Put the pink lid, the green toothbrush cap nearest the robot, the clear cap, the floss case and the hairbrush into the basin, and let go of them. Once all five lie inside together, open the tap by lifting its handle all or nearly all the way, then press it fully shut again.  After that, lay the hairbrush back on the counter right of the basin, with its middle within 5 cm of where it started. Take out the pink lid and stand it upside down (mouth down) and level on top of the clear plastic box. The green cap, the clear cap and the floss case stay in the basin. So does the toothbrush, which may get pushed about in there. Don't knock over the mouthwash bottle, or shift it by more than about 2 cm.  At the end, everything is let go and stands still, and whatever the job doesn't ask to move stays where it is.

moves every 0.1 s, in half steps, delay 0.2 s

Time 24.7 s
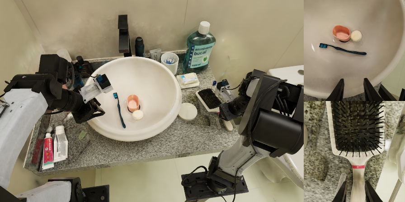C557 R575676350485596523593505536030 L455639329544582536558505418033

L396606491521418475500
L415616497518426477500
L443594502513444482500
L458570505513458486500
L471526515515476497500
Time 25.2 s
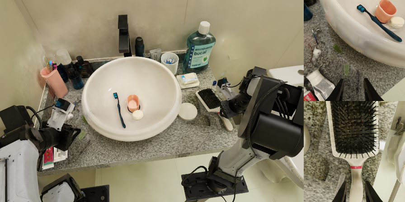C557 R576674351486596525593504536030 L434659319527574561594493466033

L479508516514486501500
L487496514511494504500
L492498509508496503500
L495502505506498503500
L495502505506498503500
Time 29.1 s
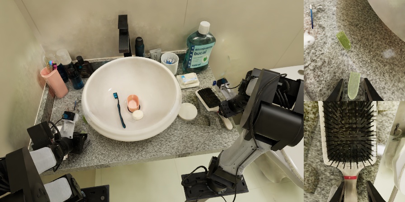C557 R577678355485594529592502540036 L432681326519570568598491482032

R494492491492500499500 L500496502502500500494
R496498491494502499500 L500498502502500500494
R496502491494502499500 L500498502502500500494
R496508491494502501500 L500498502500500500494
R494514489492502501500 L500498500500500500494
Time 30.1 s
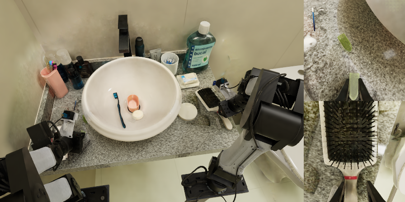C557 R576678355486595529592502540036 L431681327519570569598492482015

R493524482490502500500 L503502496
R493524482490502500500 L501502496
R491524482490502500500 L500504498
R493524480490502500500 L500504498
R491524480488502500500
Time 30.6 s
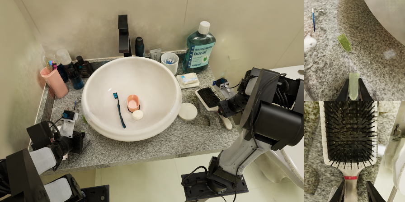C557 R576678356485595529592502540036 L431681327519570569598492482015

R494524479488502500500
R494524479488502500500
R492524478487502502500
R492524478487502502500
R494524479488502500500
R494524479488502500500
R494524479488502500500
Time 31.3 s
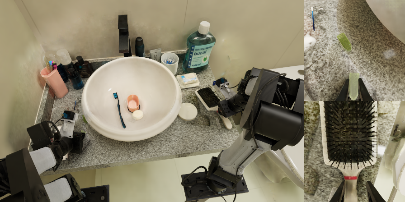C557 R576678356485594530592502540036 L431681327519570569598492482015

R492524478487502502500
R490504478486502501506 L507482483489496494500
R488486477483502503506 L512466466476494487500
R489476482486502501500 L506430467474488489500
R494466491492502501500 L502410470471482491500
R501464504 L500386469467472490500
R504466511 L495366471465466492500
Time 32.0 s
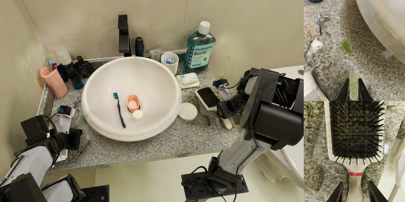C557 R575679353484596524591505541041 L431671327517572567598491485015

R504470513 L506360477461464491500
R505474515507502497500 L520368481457464490500
R505478517507502497500 L569422490446478484500
R505482517507502497500 L606468499439488481500
R505486515507502497500 L636532499428502481500
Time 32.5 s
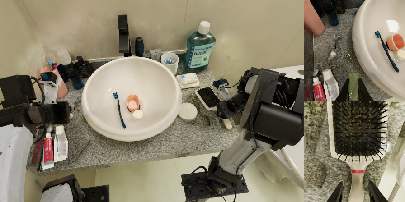C557 R575678353484596522591506540041 L433637331510578562599489498015

R505490515507502497500 L645560498426506482500
R504494513505502497500 L643576498431514487500
R502498509 L639574505441520491500
R501502506 L620570510461528493500
R499504504 L604564509475534493500
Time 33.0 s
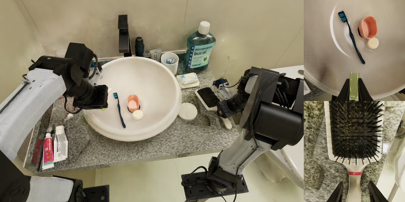C557 R575678354485596524591504541041 L463644335524595520597478491015

R501502504 L571558501491534494500
R501502504 L551554497501534494500
R501502506 L528554489501524496500
R501504504 L513564476494516499500
R500506502 L502552478492508501500
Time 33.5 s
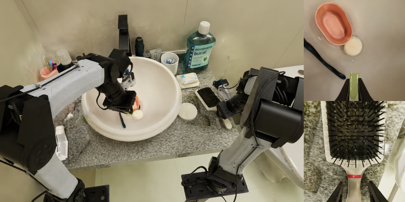C557 R575680354485596524591504541041 L481657337527596502593475474015

R498506502 L499534482492504501500
L500514488
R499498504 L500510488
L499510486494504499500
L499510486494504499500
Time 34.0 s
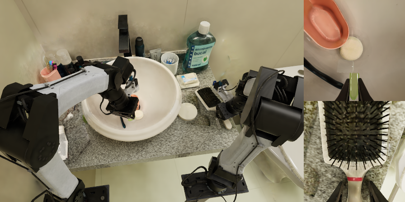C557 R575682354485596524591504541041 L482663336526596501592475471015

L499510484494502499500
L498508487
L499504492
hold
hold
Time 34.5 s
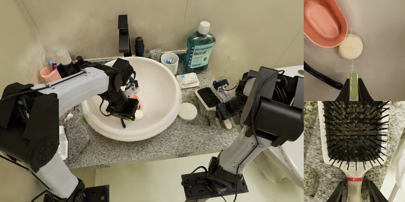C557 R575682354485596525591504540041 L482664334527596499592474470015

hold
hold
R500498498498500500460 L498500498498500502514
R500498500498500500460 L498500500500500502513
R502498498498502500477 L498500500500500502508
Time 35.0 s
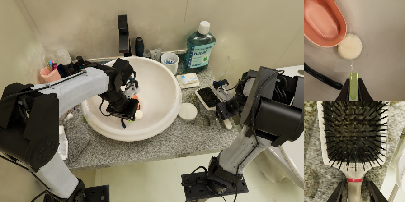C557 R575682354485596525592504540033 L482664334527596498592474470017

R502498498498502500477
R502498498498502500476
hold
R498472487493504503490 L495476513504504499500
R492446476487506506490 L491452525509508496500
R486412477487510506490 L470428529524514490500
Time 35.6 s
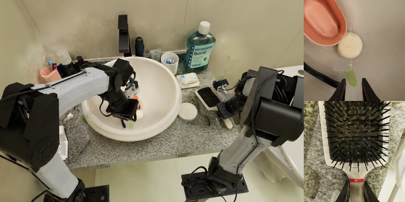C557 R575682354485596525592504540024 L482664333527596498592474470027

R479388484491514504490 L449414531540516483500
R465358504504520501490 L412406504548516480500
R455342512509526498490 L392400480552518481500
R431344510511530494490 L379402474553518487500
R414354504512532492490 L376404477552518493500
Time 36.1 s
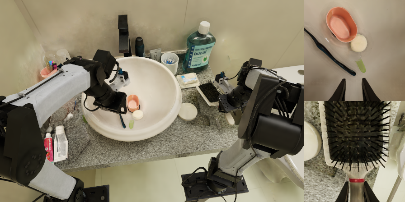C557 R571666352487597520594506533024 L471652336533594511588474461027

R390378492510532492490 L374414491552514504500
R379396486510534492490 L372422501551510511500
R371414484510534490490 L403438509542510516500
R369422484512534490490 L430446516538510517500
R364434489514532490490 L468456517528512511500
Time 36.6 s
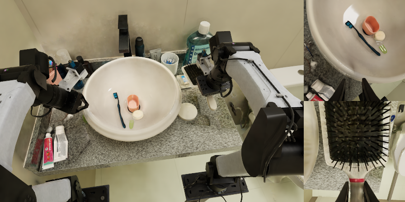C557 R548643353496596526597497526024 L441638333531587538590486458027

R360448497514532490490 L489460514523510506500
R357480506514526490490 L495462515522506504500
R353504514516522491490 L499464516520504504500
R395544519514520488490 L497464516518502501500
R432570524512516488490 L497464516518502501500
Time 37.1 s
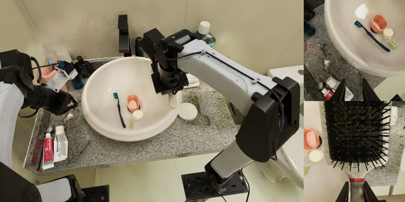C557 R513637349505596529597488522024 L436636333529586542588494453027

R475582526510516490490 L497468514516502501500
R493586527510512490490 L498480510510500502500
R492576523510508492490 L499492506
R482564521509504496490 L500500502
R475548516511502498490
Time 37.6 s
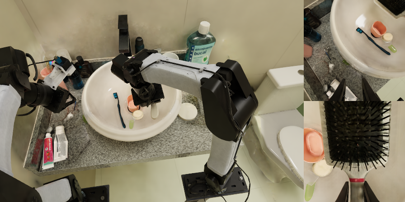C557 R503655349517595527596478516024 L435632335529583549587498452027

R477540512509500498490
R486522510508500499490
R495508513508502499490
R502500513506502499490
R504498509
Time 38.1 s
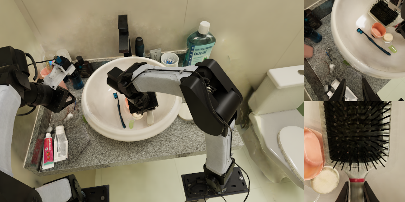C557 R498665349518594528596476516024 L435631335528582549587499452027

R506498509
R506498509
R506500509
R505500507
R503498505
R504498503
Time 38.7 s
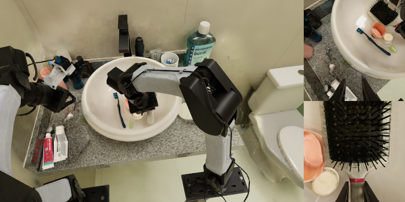C557 R499665349519594529596476516024 L435631335528582549588498452027

R504498503
hold
R502498502500500498514
R502500502500500498512
R500500500500500500511
hold
R497502495
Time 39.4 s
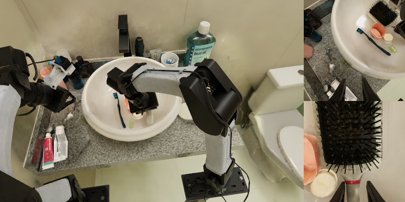C557 R499664350520593531595474515036 L435631335528582549588498452027

R497502495
R481478494495498507500
R465456492492496513500
R443428514495498540500
R431414532496500564500
R447398555496504589500
R457372581500508610500
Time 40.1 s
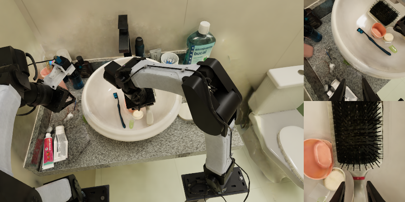C557 R494660352512595529597483515036 L435632335528583549588498452027

R460350608506508619500
R456344618510506622500
R450342627512502620500
R447330635516502621500
R448318641520504622500
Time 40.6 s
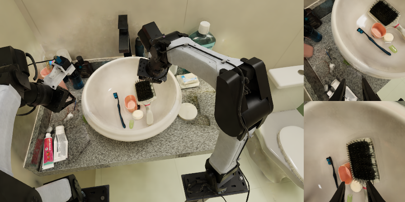C557 R495643371462587531591541497036 L435632335528583549588498452027

R451320644521506620500
R455340624514506610500
R460348608511506604500
R456372575509502583500
R454390552510502567500
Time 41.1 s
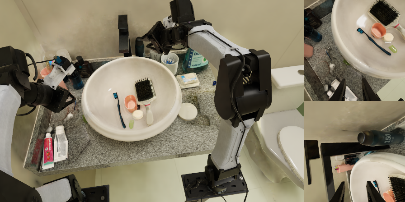C557 R492622399424546546546588487036 L435632335528583549588498452027

R442408516512496545500
R433422490515490531500
R441438479515488519500
R462452485514490513500
R485462493513494508500
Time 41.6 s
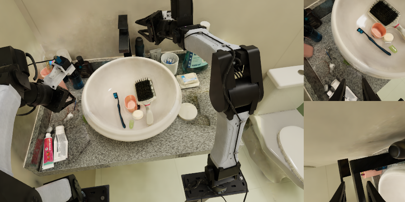C557 R484613407416523550517597482036 L435632335528583549588498452027

R492466497513494506500
R492466497515494505500
R492466497515494505500
R492470497513494505500
R495476495509494504500
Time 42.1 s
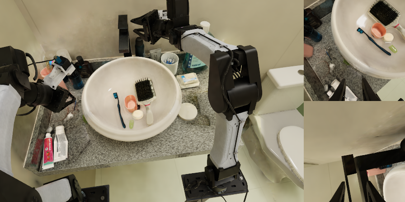C557 R482611406415520549514598484036 L435632335528583549588498452027

R497482495508496501500
R499486496
R500490498
R500492498
R500492498
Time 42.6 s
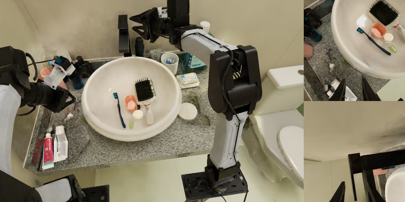C557 R481609406414517548513598488036 L435632335528583549588498452027

R500492498
R500492498
R500492498
R500492498
R500492498
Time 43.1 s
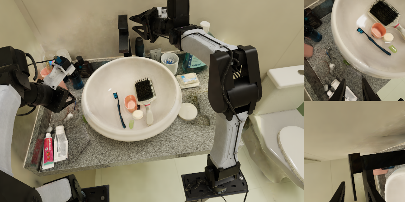C557 R481608406414517547513598489036 L435632335528583549588498452027

R500492498
R500492498
R500494498
R500494500
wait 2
R500504500
R500506500
R500504500
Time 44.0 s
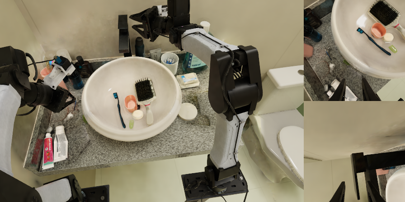C557 R481607406414516548513599490036 L435632335528583549588498452028

R500504500
R500504500
R500504500
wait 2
R481502492
R464500485500504500500
R446502474498502500500
R439500468498500502500
R463504479
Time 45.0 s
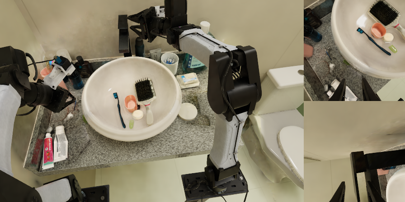C557 R477607405414517548514599490036 L435632335528583549588498452028

R489510494
R505510505
R507512505
R507510505
R507510505
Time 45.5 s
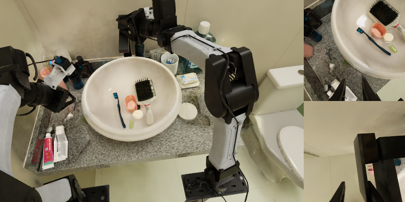C557 R470606400413517546514599490036 L435632335528583549588498452028

R506508503
R504504503
R504502503
R504500503
hold
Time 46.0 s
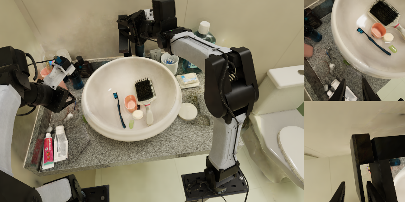C557 R470607400413517547513598489036 L435632335528583549588498452028

hold
hold
hold
R500502500500498500464
R500502500500498500464
R500500500500500500486
